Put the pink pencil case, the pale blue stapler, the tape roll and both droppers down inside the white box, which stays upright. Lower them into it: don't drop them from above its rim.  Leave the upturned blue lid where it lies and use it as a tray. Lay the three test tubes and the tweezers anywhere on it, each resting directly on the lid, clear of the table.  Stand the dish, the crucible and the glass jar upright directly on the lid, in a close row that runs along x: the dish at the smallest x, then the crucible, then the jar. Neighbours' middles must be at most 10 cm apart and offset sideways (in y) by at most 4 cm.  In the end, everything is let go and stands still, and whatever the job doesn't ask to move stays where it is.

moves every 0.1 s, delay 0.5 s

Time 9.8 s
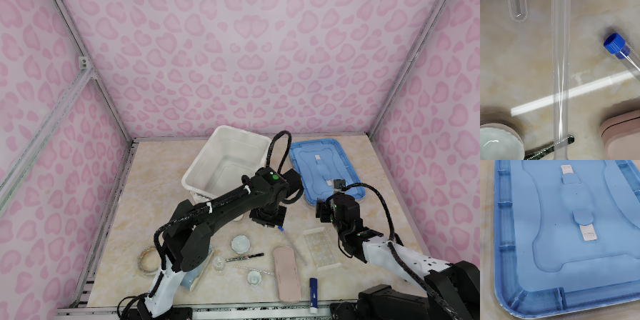C551 R572700364506553585600494496075 L516696343502600503594499467010

R487496482494504500500 L479457513507504497491
R487496480493504500500 L477463514506504497491
R486497477492504500500 L476467515506504497491
R478497472491503499500 L473471520505504497491
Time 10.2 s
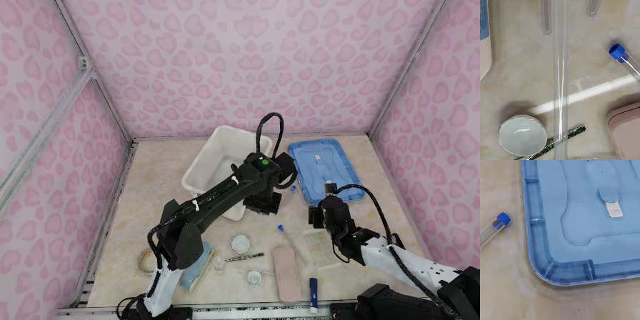C551 R565701358503560580600495499075 L512685348505600506594498466010

R476497470491502499500 L471475523505503497491
R480500469490504498500 L472483524504504497491
R482503468489504497500 L476493522503505498491
R483502468489504497500 L481502520502505499491
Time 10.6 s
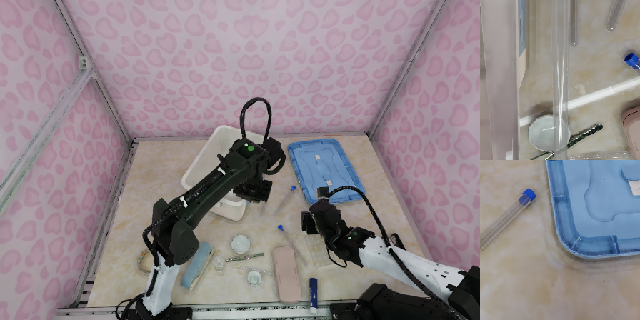C551 R557701351501566575600497502075 L505679354505600508593498464010

R483501469490504497500 L485511520501505500491
R483500469491504496500 L488521519499505501491
R483500469491504496500 L490528519498505501491
R483500468491503496500 L491532519498504502491
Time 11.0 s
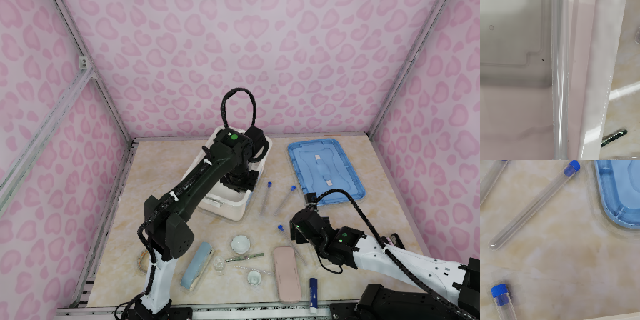C551 R545700342495573568600500507075 L495677363506599509593498465010

R484500468491503496500 L492532518499504501491
R483500467490503496500 L493531518500504501491
R482501466490502496500 L494531517500503501491
R482501466490502496500 L495532517500503501491
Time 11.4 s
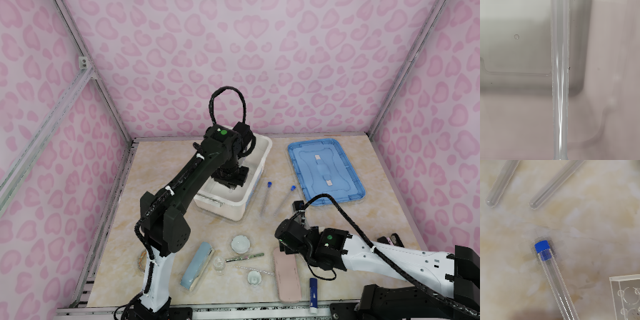C551 R535700332493580560600501509075 L489683368504600506593499463010

R482501465490502495500 L495533516
R482501465490502495500 L495534514500503500491
R482501465490502495500 L495534514501503500491
R494502475492502495500 L499522512
